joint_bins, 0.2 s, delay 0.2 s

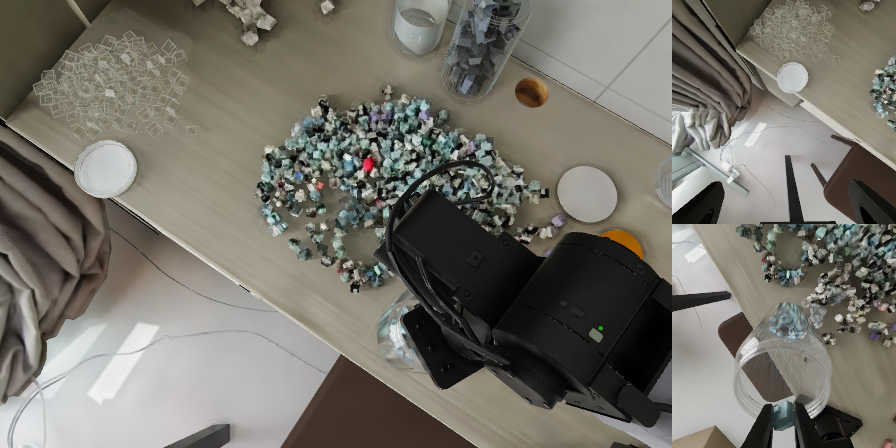R joints 48 90 99 -92 0 22, 185 -100 229, 6 7 -100, 45 -89 -4, 17. L joints 12 77 98 -83 8 10, 280 352 295, 46 -2 -89, 0 -100 3, 92. Camera 152 3 760, 25 0 -97, -4 -100 -1

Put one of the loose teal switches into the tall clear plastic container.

128 131 122 131 128 129 39 128 128 128 128 128 128 255
